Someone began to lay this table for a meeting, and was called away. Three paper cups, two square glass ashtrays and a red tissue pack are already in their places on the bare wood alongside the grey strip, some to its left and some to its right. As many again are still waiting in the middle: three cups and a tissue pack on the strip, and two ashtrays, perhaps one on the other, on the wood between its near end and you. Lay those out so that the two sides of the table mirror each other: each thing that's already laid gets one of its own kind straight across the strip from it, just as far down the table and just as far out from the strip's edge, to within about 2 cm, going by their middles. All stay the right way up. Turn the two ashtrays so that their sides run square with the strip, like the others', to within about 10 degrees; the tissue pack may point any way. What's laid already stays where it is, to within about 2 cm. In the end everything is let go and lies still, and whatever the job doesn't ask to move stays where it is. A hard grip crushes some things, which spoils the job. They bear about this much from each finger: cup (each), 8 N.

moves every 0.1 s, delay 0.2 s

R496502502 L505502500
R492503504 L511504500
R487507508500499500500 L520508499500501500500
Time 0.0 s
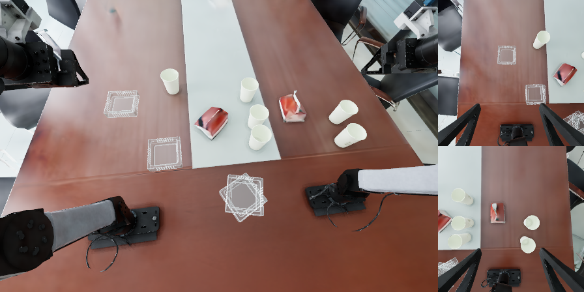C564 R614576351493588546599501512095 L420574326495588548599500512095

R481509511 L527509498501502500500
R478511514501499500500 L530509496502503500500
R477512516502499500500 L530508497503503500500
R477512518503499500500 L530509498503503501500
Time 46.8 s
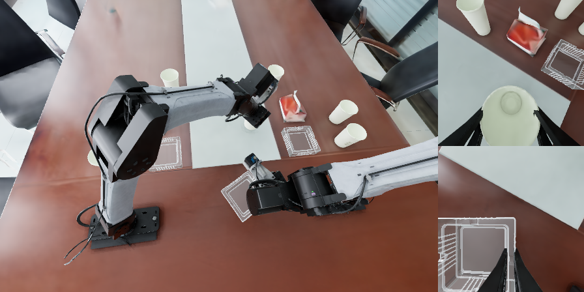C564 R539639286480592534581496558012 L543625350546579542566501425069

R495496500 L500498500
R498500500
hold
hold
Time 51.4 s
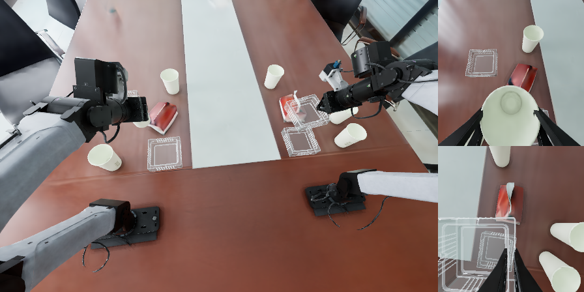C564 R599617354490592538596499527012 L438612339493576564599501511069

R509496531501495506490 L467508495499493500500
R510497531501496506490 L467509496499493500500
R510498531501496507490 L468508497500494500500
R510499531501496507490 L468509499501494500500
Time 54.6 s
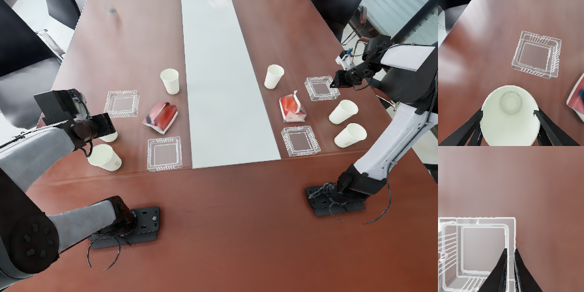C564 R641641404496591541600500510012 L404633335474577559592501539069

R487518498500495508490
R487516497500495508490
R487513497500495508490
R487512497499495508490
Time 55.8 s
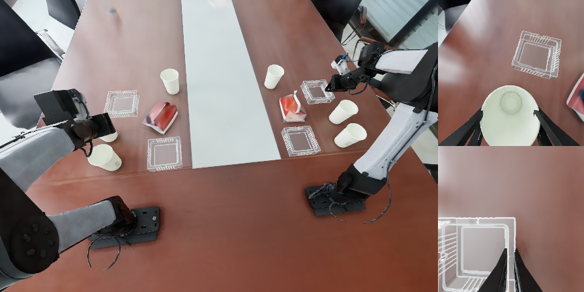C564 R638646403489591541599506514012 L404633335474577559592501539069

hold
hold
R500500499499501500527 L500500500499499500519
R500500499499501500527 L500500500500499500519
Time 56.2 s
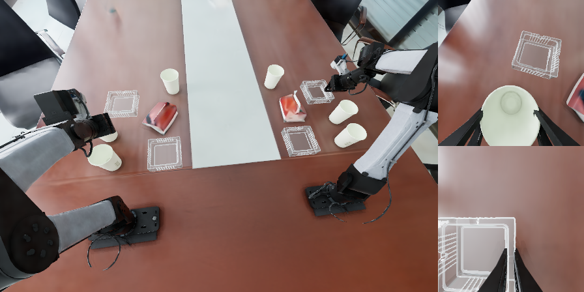C564 R638646403488591541599507514012 L404633335474577559592501539069

R501493499499501499521 L500493500500500500511
R502486499 L500485500
R503472498 L500471500
R502460497 L500457501
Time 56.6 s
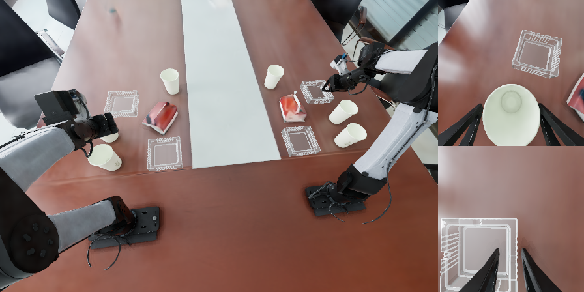C564 R637646404487590541599508515037 L404633335475578557592501539087

R502450494 L501449498
R501444490 L503451493
R498445480 L508458482
R496450471 L512464474497500499500
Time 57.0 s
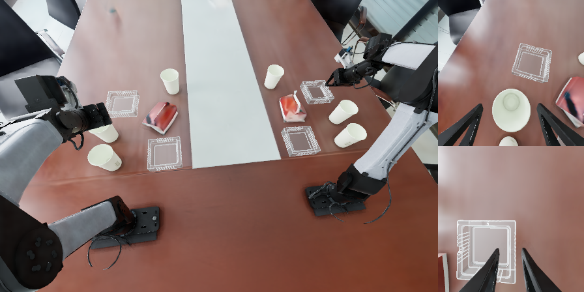C564 R637635405487590542599508515037 L403618336474575561592501539087

R495461467497501499540 L513471471496500499507
R496469468497501499540 L512475472497500499507
R498485474496501499538 L508486480497500499500
R500496480495501499518 L506494487497500499500
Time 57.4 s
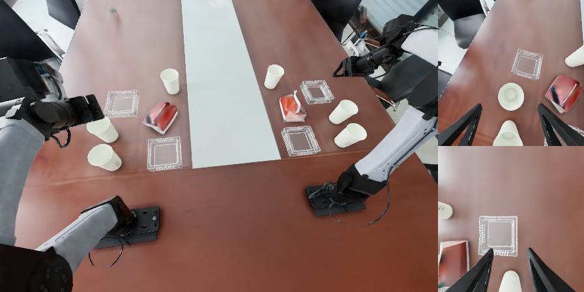C564 R636620400487589544599507515076 L406607330474575560592501539093

R501502486495501499510 L503498493
R501503488496501499500 L501497497
R501502490497501498500 L500495499
R502501491497501498500 L500494500
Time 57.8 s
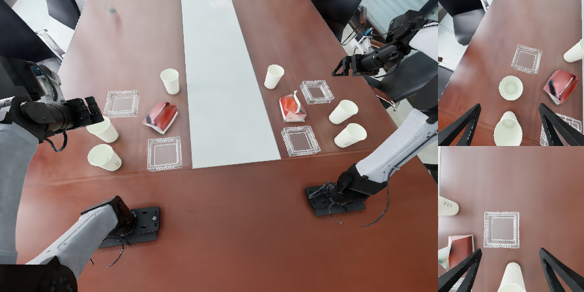C564 R635618397487590543599508515093 L408607327475578558592501539094

R502500492498501498500 L500494501
R503497495 L500495500
R503497497 L500496500
R502498499 L500498500
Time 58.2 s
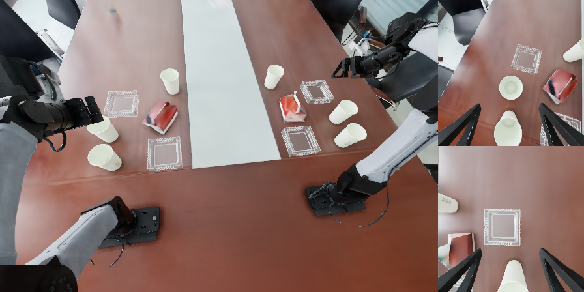C564 R635619395487591540599508514093 L407606327475578558592501539094

hold
hold
hold
hold
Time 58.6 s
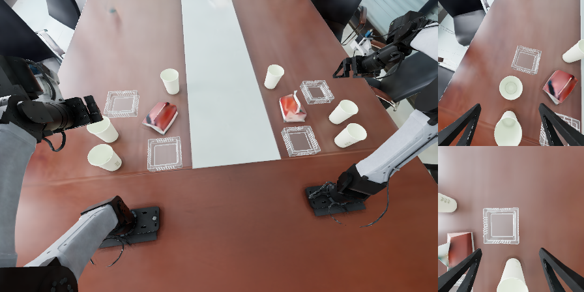C564 R636618395489591541599506513093 L407606327475577558592501539094

hold
hold
hold
hold
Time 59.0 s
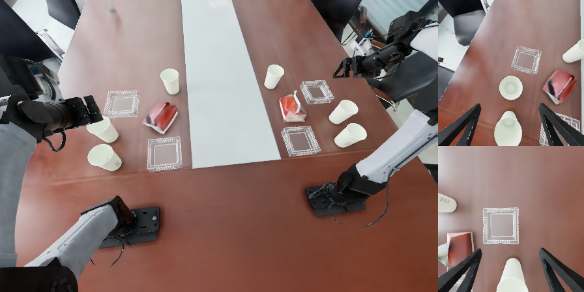C564 R636619395489591541599506513093 L407606327475577558592501539094

hold
hold
hold
hold
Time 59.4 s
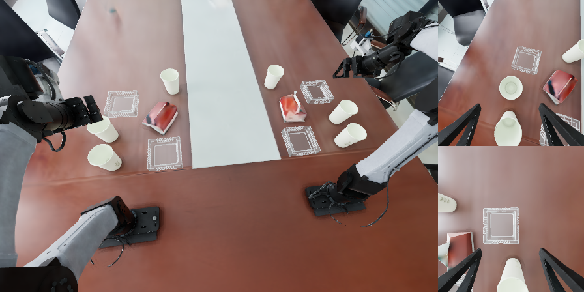C564 R636619395489591541599506513093 L407606327475577558592501539094

hold
hold
hold
hold
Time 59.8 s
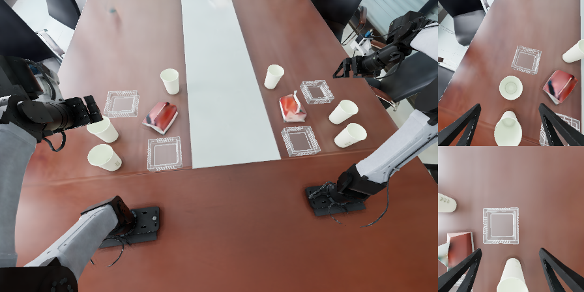C564 R636619395489591541599506513093 L407606327475577558592501539094

done
